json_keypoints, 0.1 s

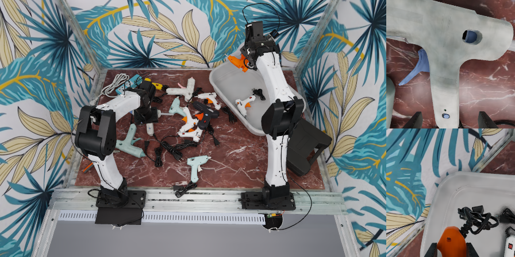R 586 -255 260, 70 -21 -68, -60 -69 -41, 28. L 349 222 57, 12 1 -99, 15 -99 0, 54. Camera -167 -9 928, 49 2 -87, 2 -100 -2
{"right": {"points": [501.6, -229.3, 341.2, 600.6, -238.1, 269.6, 571.5, -271.3, 249.8]}, "left": {"points": [334.4, 220.1, 176.5, 354.6, 185.1, 57.6, 343.7, 258.6, 57.3]}}

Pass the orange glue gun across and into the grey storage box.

{"right": {"points": [547.8, -259.8, 290.9, 643.7, -276.0, 220.0, 632.3, -289.2, 210.3]}, "left": {"points": [339.1, 223.8, 154.4, 355.2, 188.6, 34.8, 344.4, 262.8, 35.0]}}
